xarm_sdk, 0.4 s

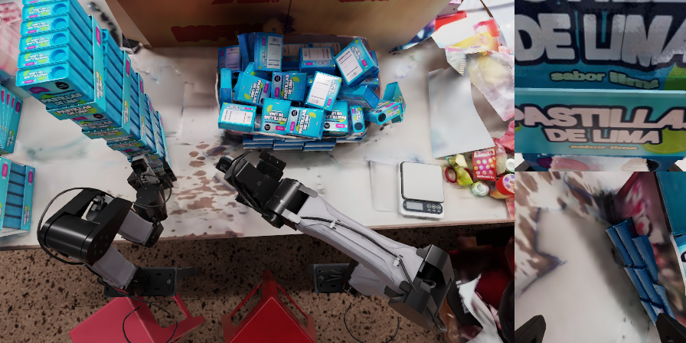R 274 -41 177, 58 14 -80, 74 -50 44, 92. L 353 295 56, 93 27 -24, 28 -96 0, 81. Camera 61 -43 844, 31 0 -95, -2 -100 -1
right.set_servo_cartesian([273.7, -40.5, 176.9, 151.2, -23.3, 68.0])
right.set_gripper_position(850)
left.set_servo_cartesian([353.0, 294.6, 55.6, 179.0, -76.4, 17.2])
left.set_gripper_position(751)

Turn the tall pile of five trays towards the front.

right.set_servo_cartesian([273.7, -40.5, 177.0, 151.3, -23.3, 68.0])
left.set_servo_cartesian([331.8, 282.9, 57.6, 179.1, -76.4, 21.6])
left.set_gripper_position(595)
